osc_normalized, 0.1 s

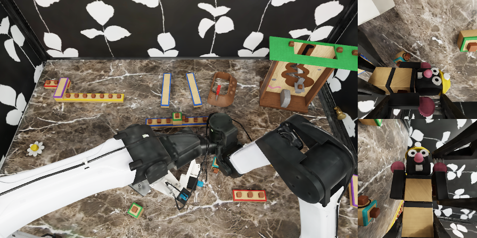R 263 64 112, -15 99 -5, -8 4 100, 31. L 207 95 142, 33 20 -92, -79 59 -15, 64. Camera 1 5 712, 53 1 -85, 0 -100 -1

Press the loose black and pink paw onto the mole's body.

[-0.001, 0.001, 0.044, 0.024, -0.035, 0.010, 1.00, -0.010, -0.001, -0.034, 0.012, 0.023, 0.004, 0.49]
